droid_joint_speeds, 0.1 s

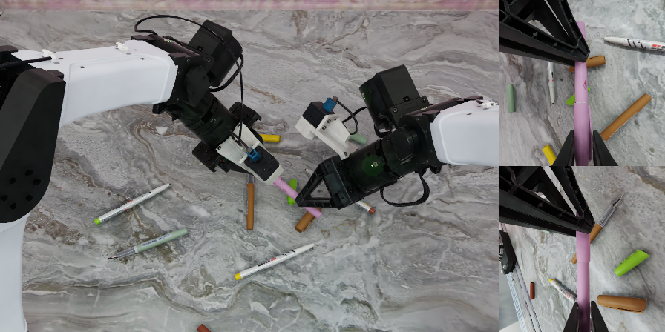R joints 23 97 50 -23 -43 -4, 259 -71 68, -4 73 -69, 56 -55 -62, 10. L joints -32 117 83 -41 35 105, 312 -3 66, -13 -59 -80, -66 65 -37, 16. Camera -111 0 724, 54 2 -84, 2 -100 -1

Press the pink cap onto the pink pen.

[0.00, 0.03, -0.10, -0.54, 0.05, 0.00, 1.00, 0.24, 0.06, 0.10, 0.07, -0.55, 0.10, 1.00]
